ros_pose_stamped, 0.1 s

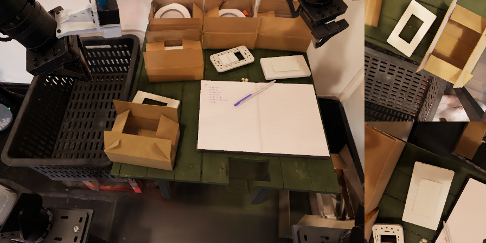R 437 -240 158, 19 -16 -97, -92 -38 -12, 95. L 227 195 222, 15 -26 -95, -94 -35 -5, 22. Camera -65 -11 550, 52 7 -85, 8 -100 -4
right_pose: {position: {x: 0.4368, y: -0.2400, z: 0.1578}, orientation: {x: 0.822, y: -0.555, z: 0.125, w: 0.013}}
right_gripper: {position: 0.0946}
left_pose: {position: {x: 0.2275, y: 0.1953, z: 0.2221}, orientation: {x: 0.810, y: -0.566, z: 0.139, w: 0.064}}
left_gripper: {position: 0.0222}

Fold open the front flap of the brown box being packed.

right_pose: {position: {x: 0.4488, y: -0.2307, z: 0.1411}, orientation: {x: 0.761, y: -0.639, z: 0.106, w: 0.032}}
left_pose: {position: {x: 0.2128, y: 0.1664, z: 0.2084}, orientation: {x: 0.745, y: -0.651, z: 0.112, w: 0.088}}
left_gripper: {position: 0.0125}
